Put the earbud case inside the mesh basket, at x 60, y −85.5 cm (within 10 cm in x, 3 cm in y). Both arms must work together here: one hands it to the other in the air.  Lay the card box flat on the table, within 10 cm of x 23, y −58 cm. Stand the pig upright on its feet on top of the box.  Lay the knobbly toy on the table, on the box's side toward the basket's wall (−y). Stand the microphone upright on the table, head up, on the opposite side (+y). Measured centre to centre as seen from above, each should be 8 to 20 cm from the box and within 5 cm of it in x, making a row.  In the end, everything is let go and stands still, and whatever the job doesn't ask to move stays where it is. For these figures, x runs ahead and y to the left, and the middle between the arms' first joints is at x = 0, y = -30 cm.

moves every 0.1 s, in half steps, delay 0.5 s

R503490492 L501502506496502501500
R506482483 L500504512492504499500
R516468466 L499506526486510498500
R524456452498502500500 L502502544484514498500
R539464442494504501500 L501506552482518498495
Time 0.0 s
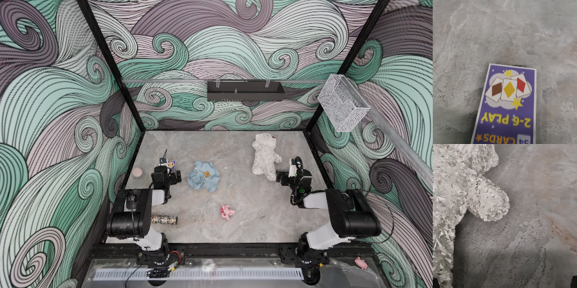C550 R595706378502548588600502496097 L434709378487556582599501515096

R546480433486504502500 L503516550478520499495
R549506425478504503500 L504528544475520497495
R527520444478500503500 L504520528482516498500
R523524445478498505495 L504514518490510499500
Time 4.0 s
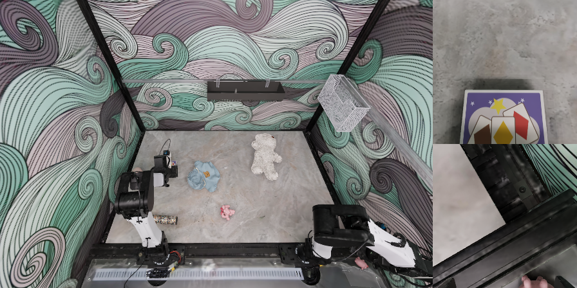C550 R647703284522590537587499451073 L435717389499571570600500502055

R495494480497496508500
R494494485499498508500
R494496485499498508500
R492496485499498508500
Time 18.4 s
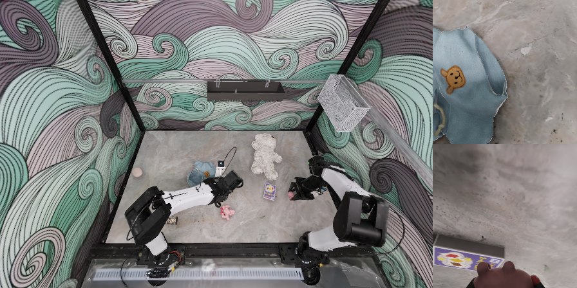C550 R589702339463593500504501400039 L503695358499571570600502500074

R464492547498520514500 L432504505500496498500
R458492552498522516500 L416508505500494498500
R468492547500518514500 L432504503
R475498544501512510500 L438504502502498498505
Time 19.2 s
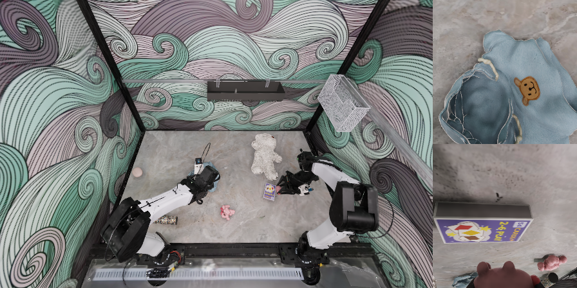C550 R575701347446584499487490401039 L478695361490571570599502512074

R496516519 L438508504502500498500
R498522512500500498500 L424510504502498498500
R497522506 L442506504
R498524500 L446506505504502497500
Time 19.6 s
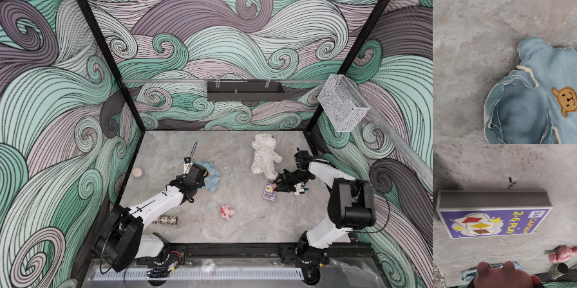C550 R572702351442582501483489402039 L466695362486571569598502519078

R498522498497498496500 L441508508504502497500
R500522498 L427510510504498497500
R500520500497498496500 L444506507
R500520498 L449506509506502497500
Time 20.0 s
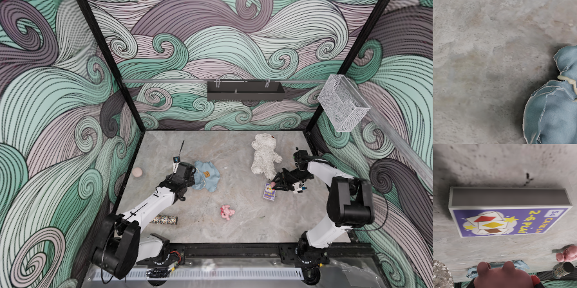C550 R571704353441581503482491402039 L454696363482572567597502525078

R500518498496498497500 L443508510506502497500
R500518498 L427512512506498497500
R500516498 L447510511
R502514498 L451516512504504499500
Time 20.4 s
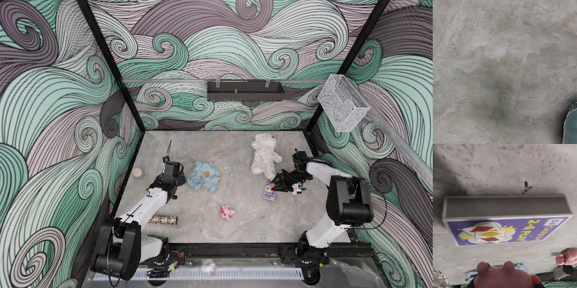C550 R571706353441581502482490402039 L442697364478572566595502530078

R501514496496498497500 L443518514504502499500
R499514496 L429520513504500499500
R502514498 L445516511
R502512498 L448510517508502499500
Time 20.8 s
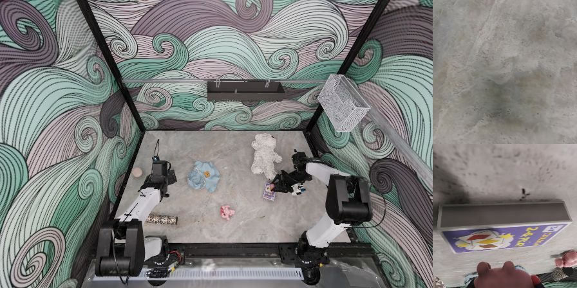C550 R571707352441581501482488402039 L430698365474572565593501536078

R500512498 L442508522510502501500
R500512498 L430510523508500501500
R502512498 L441500524510500503500
R502510500 L450488531512502502500
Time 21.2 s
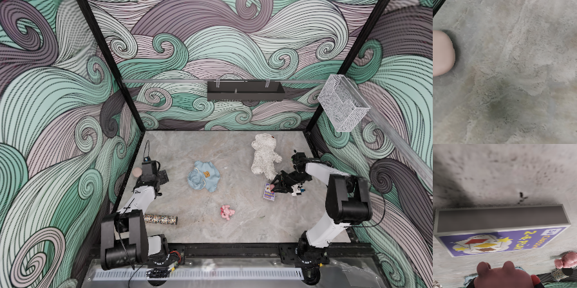C550 R571708352441581500482487402039 L419701365472573562591501541078

R502506500 L456482534515504504500
R502504500 L458484532514504502500
R504502499 L461488525512502502500
R504502501 L469486522512504502500
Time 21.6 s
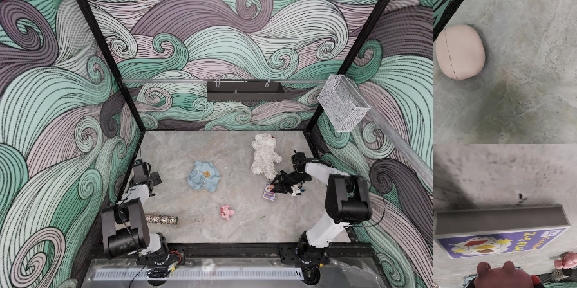C550 R571708352441581500483487402039 L408707365469575558589502545078

L475484523512504502500
L477484521513504504500
L479486521510504503500
L479486521510504503500
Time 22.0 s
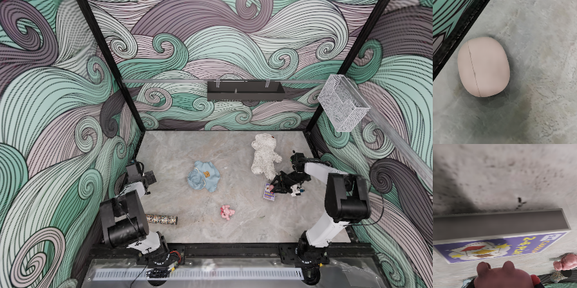C550 R570709351441581499483486402039 L401708367468575558588501547078

L477484521510504503500
L482484518510504503500
L488484518510504503500
L494484517510506503500
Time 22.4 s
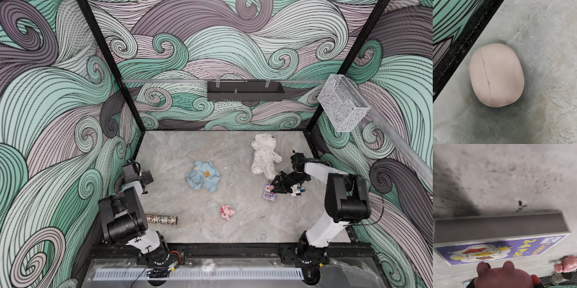C550 R571709351442582499483486402038 L398708367467574558588501548078

L494484517510506503500
L494484517510506503500
L494484517510504503500
L496486515508504503500
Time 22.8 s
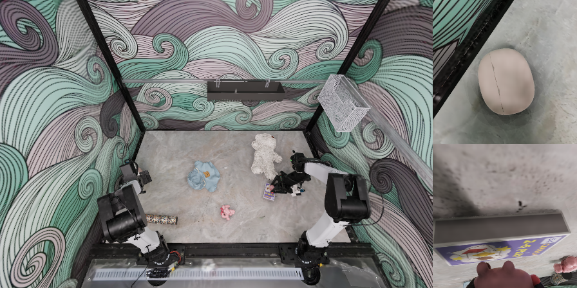C550 R571709351442582499483486402038 L395709368466574558587501549078

L497488510506504501500
L499492506
L500496502
hold
hold
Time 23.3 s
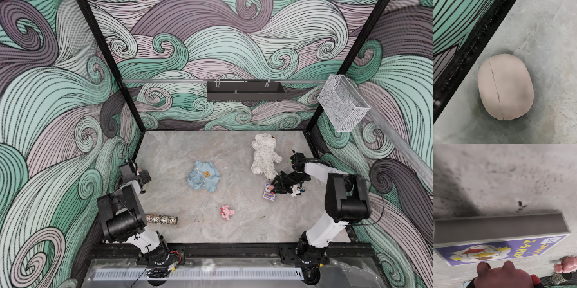C550 R571709351442582499483486402038 L394708369467573560588500548078

hold
R500504500 L494504513500484500500
R500508500 L488508528500470500500
R500510500 L477516541500458500500
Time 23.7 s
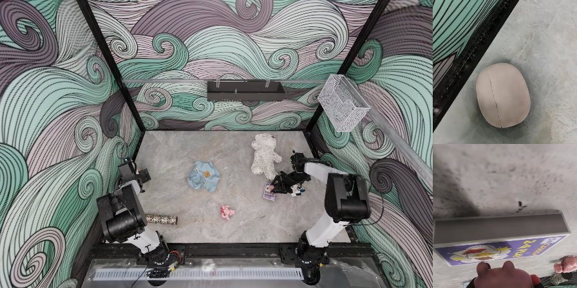C550 R571709351442582499483486402038 L394707370467571562588500547078

R500512500 L475518542502454500500
R500510498 L475514525502460500500
R499508496 L477516511502468502500
R499508494 L480518505500478502500
R499506494 L487522506500484502500
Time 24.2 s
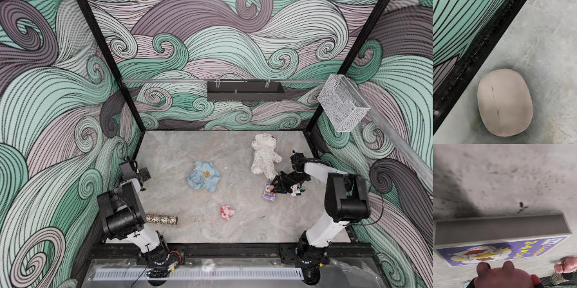C550 R571709352442582499483486402038 L393708373464571560586500552078

R499506494 L491520505500488502500
R499504496 L493516505500490502500
R499502496 L495514505500492502500
L495514507500494502500
